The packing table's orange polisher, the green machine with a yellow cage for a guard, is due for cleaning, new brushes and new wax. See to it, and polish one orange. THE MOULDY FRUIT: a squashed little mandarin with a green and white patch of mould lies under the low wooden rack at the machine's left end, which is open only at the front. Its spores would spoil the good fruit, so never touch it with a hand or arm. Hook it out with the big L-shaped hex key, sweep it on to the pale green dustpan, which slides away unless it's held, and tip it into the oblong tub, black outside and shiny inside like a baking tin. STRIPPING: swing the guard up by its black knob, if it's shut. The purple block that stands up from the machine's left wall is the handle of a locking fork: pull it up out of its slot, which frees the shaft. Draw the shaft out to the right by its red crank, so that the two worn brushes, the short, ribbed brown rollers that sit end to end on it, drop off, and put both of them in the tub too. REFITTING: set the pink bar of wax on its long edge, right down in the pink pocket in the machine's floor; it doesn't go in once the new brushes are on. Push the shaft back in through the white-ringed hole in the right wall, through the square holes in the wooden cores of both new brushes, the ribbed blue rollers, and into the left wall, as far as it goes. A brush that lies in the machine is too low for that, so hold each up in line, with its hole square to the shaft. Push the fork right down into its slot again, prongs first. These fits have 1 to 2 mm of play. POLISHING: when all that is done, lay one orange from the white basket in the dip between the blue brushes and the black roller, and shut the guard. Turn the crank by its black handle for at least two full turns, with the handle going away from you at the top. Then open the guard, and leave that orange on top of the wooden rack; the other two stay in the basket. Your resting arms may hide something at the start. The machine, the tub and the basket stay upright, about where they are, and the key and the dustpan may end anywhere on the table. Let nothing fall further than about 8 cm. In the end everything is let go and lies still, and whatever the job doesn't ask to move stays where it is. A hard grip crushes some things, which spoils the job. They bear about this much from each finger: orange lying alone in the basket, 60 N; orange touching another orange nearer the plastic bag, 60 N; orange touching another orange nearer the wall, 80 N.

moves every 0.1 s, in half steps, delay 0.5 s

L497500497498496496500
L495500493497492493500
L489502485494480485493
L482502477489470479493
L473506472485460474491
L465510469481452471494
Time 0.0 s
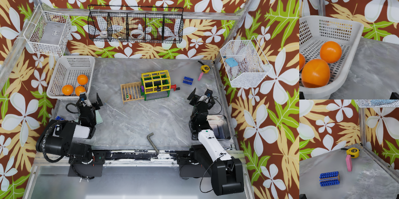C560 R579693375535513593592513463092 L410712377473512595596496528092

L463522463476450469491
L461530458472448468494
L459532452473446470492
L460530450473446470495
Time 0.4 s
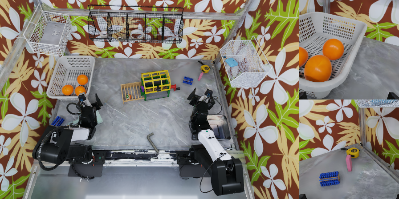C560 R579693375535513593592513463092 L410710375466515593592487536083

L460530445473448470493
L460526441473448472495
L462526440473448472494
L461526438471448473500
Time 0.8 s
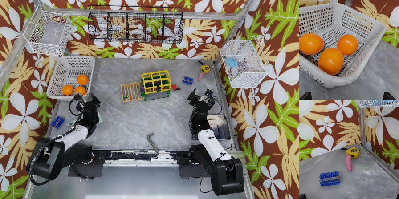C560 R579693375535513593592513463092 L406709372451529582579475556073

L461526436472448475495
L459524433474448474500
L463526433473448472500
L469524435474450470500
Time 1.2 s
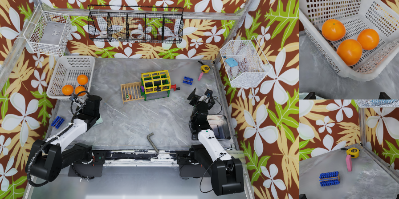C560 R579693375535513593592513463092 L403711367441546567559468574065

L471524436474450470500
L473522435474452470500
L475522435473454470500
L478522436473454470500
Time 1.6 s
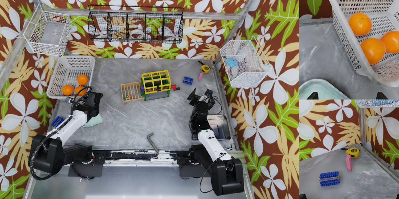C560 R579693375535513593592513463092 L398713362435560547535468588061

L480520437474454468500
L482520436474454468500
L485518437474456468500
L489516437473460470500
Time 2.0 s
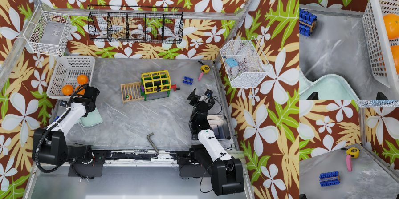C560 R579693375535513593592513463092 L394716357438573527507471596061

L495512446475470476500
L498508449476474480500
L500504452479478481500
L496502454479478481500
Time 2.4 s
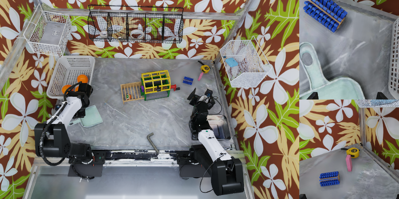C560 R579693375535513593592513463092 L390720352447584508480479596061

L498500458481484486500
L500500459479484487500
L499500457479484487500
L498498460479484487500
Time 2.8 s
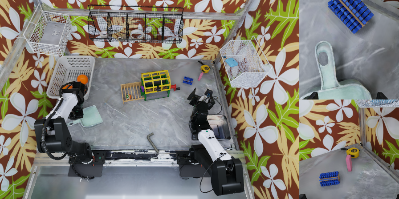C560 R579693375535513593592513463092 L389722349456590496465487593061

L498496460480488489500
L503494464482492492500
L503492466482496494500
L504492468483496496500
